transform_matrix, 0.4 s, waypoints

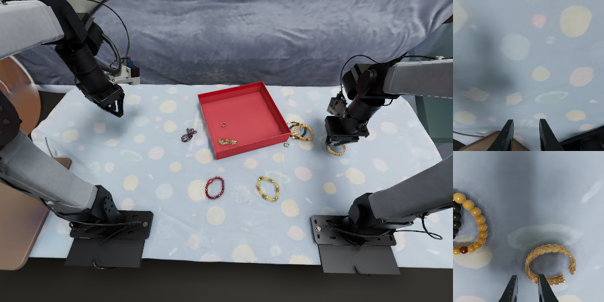R 254 -314 33, 0 0 -100, -1 -100 0, 23. L 290 338 121, -2 0 -100, -57 -82 1, 29. Camera -80 9 548, 50 1 -87, 2 -100 0
right matrix: 1.000 -0.006 -0.003 0.254 -0.006 -1.000 -0.003 -0.314 -0.003 0.003 -1.000 0.033; gripper: 0.023
left matrix: 0.825 -0.565 -0.022 0.290 -0.565 -0.825 0.002 0.338 -0.020 0.011 -1.000 0.121; gripper: 0.029

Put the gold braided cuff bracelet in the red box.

right matrix: 1.000 -0.009 -0.015 0.254 -0.009 -1.000 -0.002 -0.314 -0.015 0.002 -1.000 0.016
left matrix: 0.824 -0.565 -0.027 0.291 -0.566 -0.825 0.000 0.338 -0.022 0.015 -1.000 0.120; gripper: 0.030
